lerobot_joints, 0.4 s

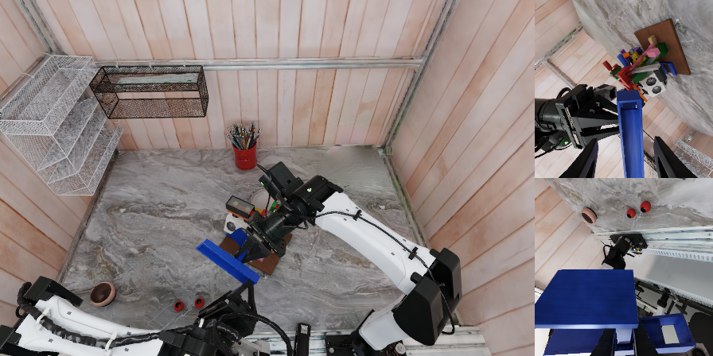R joints 41 84 83 -63 -49 76, 157 -2 252, -32 74 -59, -53 -66 -53, 13. L joints -107 88 85 -82 -63 44, 71 0 268, 84 -28 -47, -12 74 -66, 50. Camera -115 -55 858, 63 -1 -77, -3 -100 -1
{"right_j1.pos": 41.4, "right_j2.pos": 83.7, "right_j3.pos": 83.2, "right_j4.pos": -63.0, "right_j5.pos": -49.2, "right_j6.pos": 76.5, "right_grip.pos": 12, "left_j1.pos": -106.7, "left_j2.pos": 87.9, "left_j3.pos": 85.4, "left_j4.pos": -82.5, "left_j5.pos": -62.6, "left_j6.pos": 44.2, "left_grip.pos": 47}

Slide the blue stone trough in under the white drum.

{"right_j1.pos": 42.1, "right_j2.pos": 83.4, "right_j3.pos": 85.1, "right_j4.pos": -60.7, "right_j5.pos": -51.9, "right_j6.pos": 78.9, "right_grip.pos": 0, "left_j1.pos": -106.7, "left_j2.pos": 87.9, "left_j3.pos": 85.5, "left_j4.pos": -82.5, "left_j5.pos": -62.6, "left_j6.pos": 44.3, "left_grip.pos": 46}
